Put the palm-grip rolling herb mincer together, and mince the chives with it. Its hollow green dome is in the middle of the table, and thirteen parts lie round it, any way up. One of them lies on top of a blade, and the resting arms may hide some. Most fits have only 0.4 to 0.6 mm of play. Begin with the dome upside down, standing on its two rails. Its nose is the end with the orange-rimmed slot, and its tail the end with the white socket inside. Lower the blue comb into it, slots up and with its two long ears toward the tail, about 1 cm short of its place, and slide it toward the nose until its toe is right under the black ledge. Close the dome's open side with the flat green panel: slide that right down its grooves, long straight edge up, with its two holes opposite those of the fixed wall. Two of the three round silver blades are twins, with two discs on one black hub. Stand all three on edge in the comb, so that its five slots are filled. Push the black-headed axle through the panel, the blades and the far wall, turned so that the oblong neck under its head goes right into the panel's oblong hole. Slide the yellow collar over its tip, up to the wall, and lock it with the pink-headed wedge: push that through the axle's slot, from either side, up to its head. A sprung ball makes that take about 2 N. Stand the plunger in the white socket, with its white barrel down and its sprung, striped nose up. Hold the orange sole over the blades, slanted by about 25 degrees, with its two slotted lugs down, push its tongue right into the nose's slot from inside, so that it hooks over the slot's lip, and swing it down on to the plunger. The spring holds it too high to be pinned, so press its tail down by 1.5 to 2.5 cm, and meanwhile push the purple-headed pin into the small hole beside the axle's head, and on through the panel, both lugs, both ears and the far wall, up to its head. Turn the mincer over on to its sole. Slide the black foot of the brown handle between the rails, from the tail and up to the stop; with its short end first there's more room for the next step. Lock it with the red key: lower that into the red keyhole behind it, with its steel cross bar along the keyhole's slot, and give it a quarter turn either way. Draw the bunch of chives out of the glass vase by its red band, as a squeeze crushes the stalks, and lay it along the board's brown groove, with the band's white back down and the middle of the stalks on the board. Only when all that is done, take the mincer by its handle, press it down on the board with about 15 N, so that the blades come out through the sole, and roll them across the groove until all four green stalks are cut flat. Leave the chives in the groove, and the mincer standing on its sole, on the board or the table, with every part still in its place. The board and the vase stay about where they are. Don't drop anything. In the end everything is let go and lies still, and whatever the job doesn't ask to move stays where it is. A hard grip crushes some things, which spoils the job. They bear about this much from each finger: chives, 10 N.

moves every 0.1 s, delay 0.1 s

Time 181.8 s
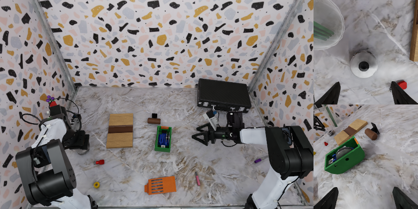C548 R553691375414541529546540580084 L417698357502597526600497503081

L498514512507500500500
L498511513506500500500
L499510512504500500500
L500511509
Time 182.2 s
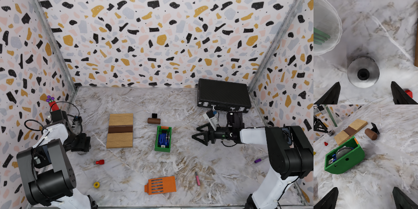C548 R553691375414541529546540580084 L416701359502595531600497503081

L501512506
L501514505
L502515504
L502516504
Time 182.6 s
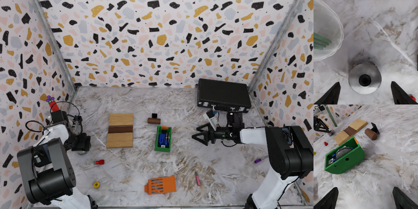C548 R553691375414541529546540580084 L416703361501594533600498503081

L502513503
L502511502
L502509501
L502508500
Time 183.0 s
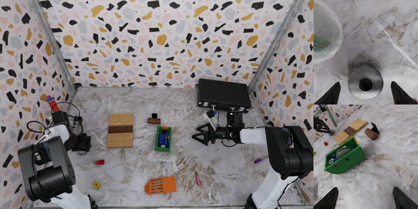C548 R553691375414541529546540580084 L415704362501594534600498503081

L503508500
L502508500
L502507500
L502504500
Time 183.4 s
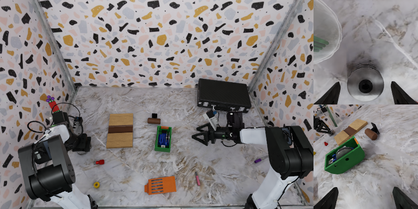C548 R553691375414541529546540580084 L416706362502595532600497504081

hold
hold
hold
hold
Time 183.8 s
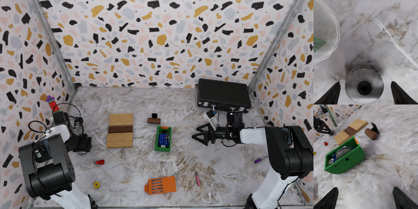C548 R553691375414541529546540580084 L416706362502595532600496504081

hold
L500500500500501500460
L500500500500500500460
L500500500500500500460
L500500500500500500460
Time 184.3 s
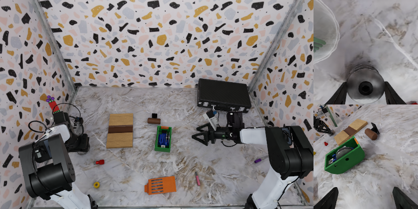C548 R553691375414541529546540580084 L416706362502595532600496504058

L500500500500500500460
L500500500500500500460
hold
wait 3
R500488503500500500460 L500489500
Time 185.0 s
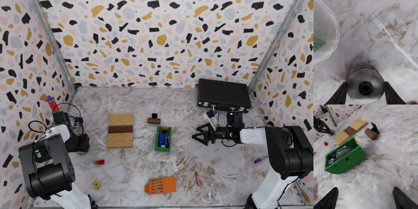C548 R553691375414541529546540580084 L416706362502595532600496504058

R500477506500499500460 L500478500
R499452509500499500460 L504466502501502499490
R499428511501500501478 L508455505503503498490
R494413502498500501488 L519458507504506496490
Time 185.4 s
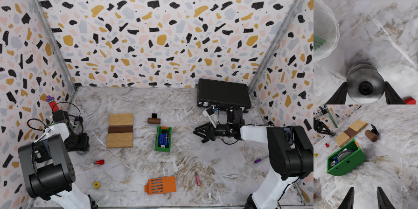C548 R553686378414542528546542579030 L417703362504595530600495503058

R490413492492501500500 L530467506504508493490
R480433482478503499500 L539478503503510490490
R471451475468505498500 L542482502503510488490
R464476473459508495500 L545479504505511487490
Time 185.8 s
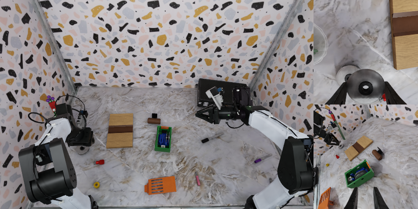C548 R549659379413541528546544578024 L425696364513594532599489494058

R464491473455512493500 L549475505506512486490
R465500475454515490500 L556472503506514484490
R466508477454517488500 L561470501506515482490
R467510475456519485500 L565467499507517481490
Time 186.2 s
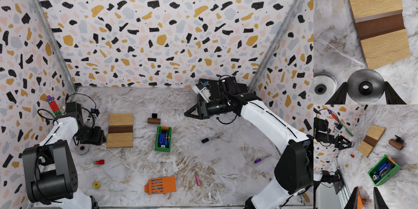C548 R532653371418555512554569549024 L444693364532590531594474478058

R468508473459520484500 L568465499509519480490
R471505470462521482500 L568464498510521479490
R474504469465522481500 L567464497511522478490
R483504474472520482500 L565464497513523479490
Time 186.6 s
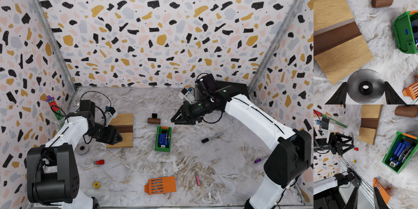C548 R521654363426568501567572517024 L462687363552581526583460460058

R490505478477518484500 L564463498516525479490
R500504488485514488500 L562463497519526479490
R504503495492509492500 L560463496521527478490
R506501500497506495500 L558465493522527478490
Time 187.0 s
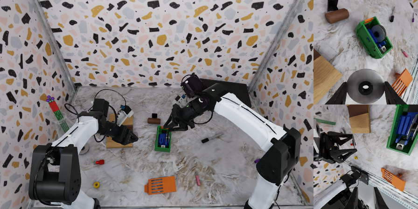C548 R515655355435576495576564493024 L482681361572567519562452438058

R504499501499503497500 L556467490522528478490
R503498502 L553470485521528478490
R503497501 L550471482520528478490
R502497501 L539476483517523481490
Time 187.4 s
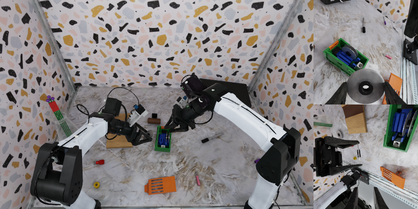C548 R516656355437578495578562489024 L499673358587549508532457416058

R501498501 L530480485514519484490
L516485491510512488490
L508489496506507492490
L503493498504504495490
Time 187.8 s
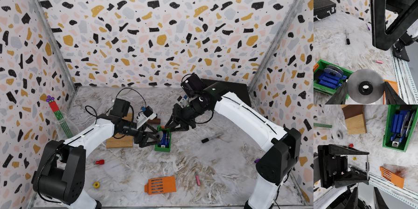C548 R516655355438578496578561489024 L508669354593538498512464408058

L502495498502503496490
L502496499502503497490
L501496499502502497490
L501497499502502497490
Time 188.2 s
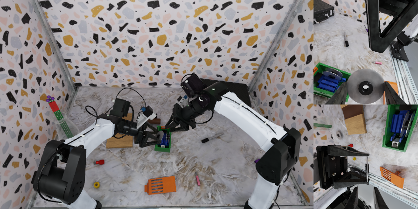C548 R516655356438578495578561489024 L508668353593536496510465407058

L500496500
L500498499
hold
hold
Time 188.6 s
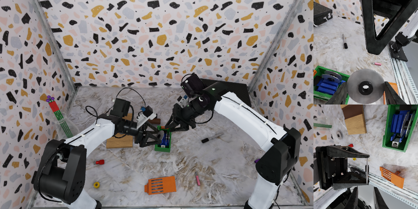C548 R516655356438578495578561489024 L509667353594533495507466406058

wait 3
R500504499500501500500
R500507498
R495513498
R493516498
